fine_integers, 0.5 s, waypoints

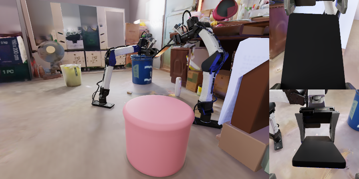R 204 -120 510, 29 86 -41, 94 -34 -5, 94. L 245 -14 440, -34 -94 -9, -94 34 2, 74. Camera -900 -239 512, 88 34 -32, 36 -93 0
20402,-12024,51025,-18198,-12362,-11303,9358,24529,-1389,43990,10171,-14191,8961,7371

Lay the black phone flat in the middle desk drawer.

22432,-8381,48414,-17896,-12282,-11930,9400,24588,-1408,43975,10213,-14185,8995,3286
